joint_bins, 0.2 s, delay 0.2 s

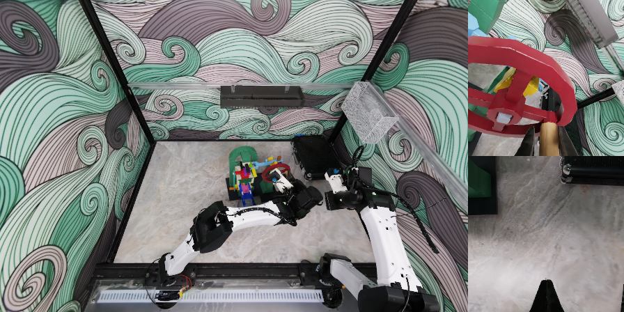R joints -10 59 59 -64 -9 -17, 235 -321 190, 46 6 -88, 14 -99 0, 0. L joints -71 128 105 -7 -67 -74, 329 -167 222, 98 -2 -18, 12 -68 72, 23. Camera -126 57 887, 64 0 -76, 0 -100 0

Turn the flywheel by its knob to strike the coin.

128 128 128 128 128 128 0 128 128 129 128 127 128 40
